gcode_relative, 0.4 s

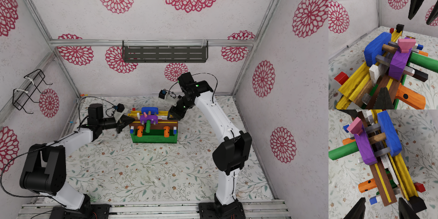R 381 -87 247, 18 49 -86, 92 -39 -3, 49. L 391 113 190, 38 -87 -32, -91 -41 2, 0. Camera -117 -51 881, 64 0 -77, -1 -100 -1

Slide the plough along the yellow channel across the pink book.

T1 G91 G1 X0.0 Y0.0 Z0.0 A0.0 B0.0 C0.0 S49.9
T2 G91 G1 X0.8 Y0.7 Z0.5 A0.1 B0.1 C0.4 S0.0
